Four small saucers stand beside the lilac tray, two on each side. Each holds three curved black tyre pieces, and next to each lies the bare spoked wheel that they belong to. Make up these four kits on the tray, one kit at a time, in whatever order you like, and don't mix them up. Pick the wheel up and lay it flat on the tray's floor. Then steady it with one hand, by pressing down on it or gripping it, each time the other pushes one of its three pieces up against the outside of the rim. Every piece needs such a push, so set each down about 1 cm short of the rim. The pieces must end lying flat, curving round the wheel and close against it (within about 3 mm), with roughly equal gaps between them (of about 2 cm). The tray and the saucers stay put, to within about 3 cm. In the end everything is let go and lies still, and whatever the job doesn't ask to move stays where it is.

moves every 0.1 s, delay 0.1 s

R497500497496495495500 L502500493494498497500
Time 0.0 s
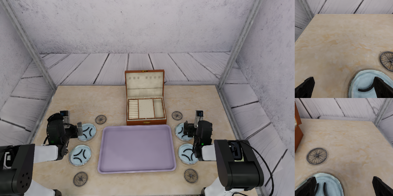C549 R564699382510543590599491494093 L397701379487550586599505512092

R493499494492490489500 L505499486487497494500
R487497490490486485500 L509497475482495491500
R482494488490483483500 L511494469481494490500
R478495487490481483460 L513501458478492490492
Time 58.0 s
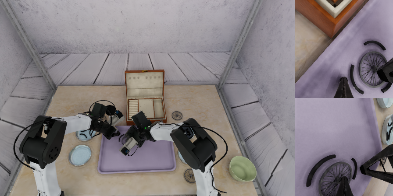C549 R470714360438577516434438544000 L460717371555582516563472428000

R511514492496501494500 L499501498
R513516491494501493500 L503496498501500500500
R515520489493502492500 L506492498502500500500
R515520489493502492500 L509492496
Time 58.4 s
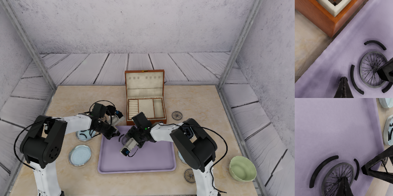C549 R471715360438577516434438544000 L460717371555582516563472428000

R515519489494502492500 L510492495
R515519490494501492500 L511492494
R515519490494501492500 L511492494
R514519490494501492500 L508492495
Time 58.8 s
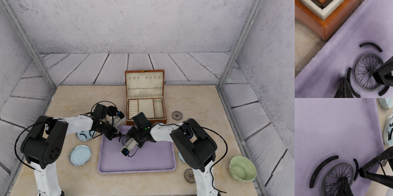C549 R471715360438577516434438544000 L463717370556581516562472427000

R514519490494501492500 L507492496502498502500
R514518490494501492500 L504492497502497502500
R514518490494501493500 L504492497502498502500
R514518490494501493500 L501491501501499500500
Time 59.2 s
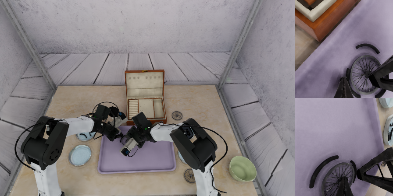C549 R471715360438577516434438544000 L464717369555582517563472427000

R513518489494501493500 L497490505
R509512493496501495500 L495490506500500499500
R506506495498500497500 L494490506
R502500498499500500500 L494481508
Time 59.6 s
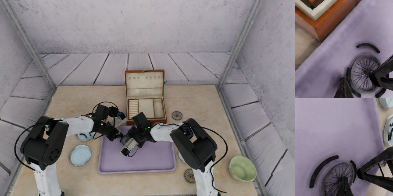C549 R471715360438577516434438544000 L463717369555582516563472428000

R498494501501499502500 L494472508502500499500
R495489504503499504500 L497467506
R492485506504499505500 L499464503
R490480508505498507500 L499462502503501499500
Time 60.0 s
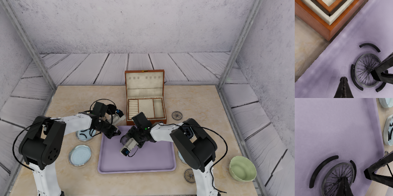C549 R471715360438577516435438544000 L461714371555582516563472428000

R488474510506498508500 L498461502503501499500
R488469510506498508500 L495464500
R488463509506498508500 L492466499
R488457509506498508500 L490470498
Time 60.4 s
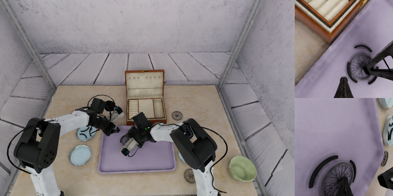C549 R471715360438577516435438544000 L460707371555582516563472428000

R488451509506498508500 L489471498
R498451515508500502500 L504474495498502493500
R508455519510502496500 L518476491493504488500
R522464524511503492500 L533481488490505485500
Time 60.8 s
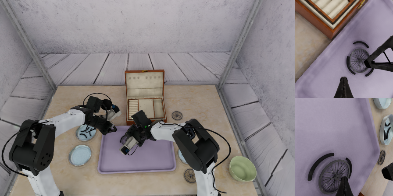C549 R471711360439578516434439544000 L458704370557581514562469428000

R531473525511503490500 L542488485488505484500
R535478527510504491500 L543496482487505485500
R526485524510502495500 L535505485490503489500
R515488520509499500500 L524507493495501493500
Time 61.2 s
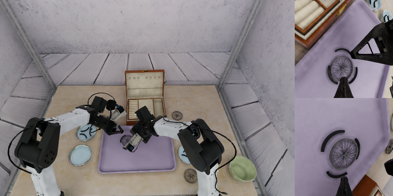C549 R481710365452585522428447545000 L468703365568574503553454429000

R506490516509498503500 L516510497498499496500
R503492514508498504500 L511512498
R500492514507498505500 L509511498
R497489514507498505500 L508506499
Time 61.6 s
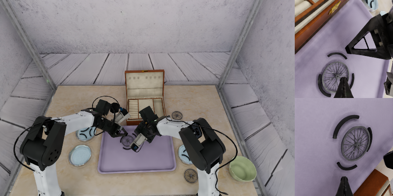C549 R486713367455586523426449544000 L472707364570571501552450430000

R495490513507498505500 L507505499
R493493511506497505500 L505505499
R493496510505498505500 L504508499
R493498510505498505500 L503509498
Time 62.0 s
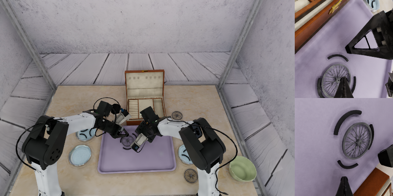C549 R487714368454585525427448543000 L473709365571570502551450430000

R494497510505498505500 L503509498
R493493510505498505500 L503505498
R493490511505498505500 L503502498
R493488511505498505500 L503500498
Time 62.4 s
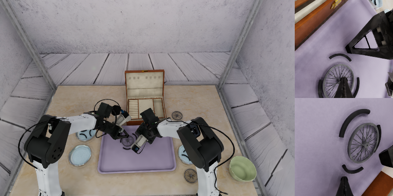C549 R487717367454585525426448543000 L473711365571571502551450430000

R493488510505498505500 L503500497
R493488510505498505500 L503500497
R493488510505498505500 L503500497
R494489508504498504500 L503500498
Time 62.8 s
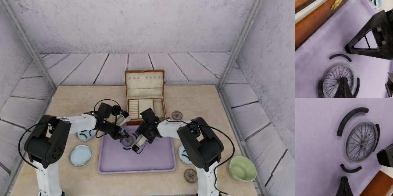C549 R487716368454585526427447542000 L474711365571570502551450430000

R495490506503498504500 L502500498
R495492504502499503500
R496493503
R497494502
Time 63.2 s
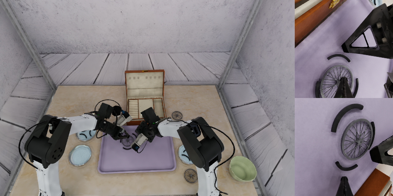C549 R486715369451583527428444540000 L474711364571570501552449431000

R498495502
R498495501
R498495502
R499496501
R499496501
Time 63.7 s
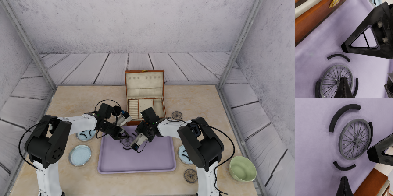C549 R485715370450582527428443540000 L474712364571570501552449431000

R500498500
R500498500
R500498500
hold
R500498500
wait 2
